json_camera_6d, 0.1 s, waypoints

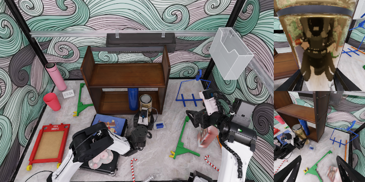R 257 77 678, -38 -27 89, 90 -34 28, 89. L 47 121 890, 18 -72 67, 98 14 -12, 65. Camera 880, -1 -65 -76
{"right": {"position": [0.257, 0.077, 0.678], "rotation": [-0.230, -0.899, -0.373, 0.897, -0.345, 0.277], "gripper": 0.089}, "left": {"position": [0.047, 0.121, 0.890], "rotation": [0.004, -0.677, -0.736, 0.983, 0.136, -0.120], "gripper": 0.065}}

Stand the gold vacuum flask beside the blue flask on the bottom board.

{"right": {"position": [0.256, 0.077, 0.677], "rotation": [-0.232, -0.900, -0.370, 0.898, -0.344, 0.273], "gripper": 0.090}, "left": {"position": [0.050, 0.114, 0.903], "rotation": [0.021, -0.685, -0.729, 0.984, 0.144, -0.107], "gripper": 0.024}}
